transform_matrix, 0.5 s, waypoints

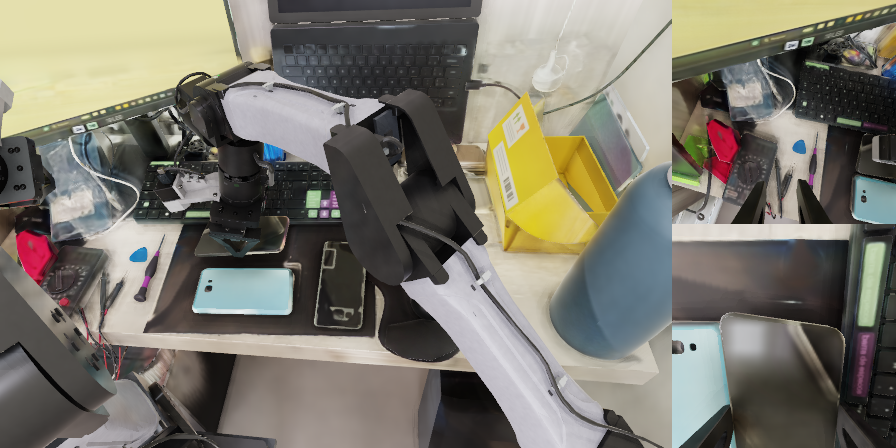R 319 206 47, -2 21 -98, 100 6 -1, 72. L 250 410 206, 61 15 -78, 26 -97 2, 24. Camera -85 -4 561, 63 10 -77, 10 -99 -5
right matrix: -0.060 0.998 -0.021 0.319 0.976 0.063 0.207 0.206 0.208 -0.008 -0.978 0.047; gripper: 0.072
left matrix: 0.747 0.257 0.613 0.250 0.209 -0.966 0.150 0.410 0.631 0.016 -0.775 0.206; gripper: 0.024

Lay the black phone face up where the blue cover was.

right matrix: -0.060 0.998 -0.020 0.320 0.976 0.063 0.209 0.206 0.210 -0.007 -0.978 0.025; gripper: 0.031
left matrix: 0.747 0.257 0.614 0.250 0.209 -0.966 0.151 0.410 0.632 0.015 -0.775 0.206
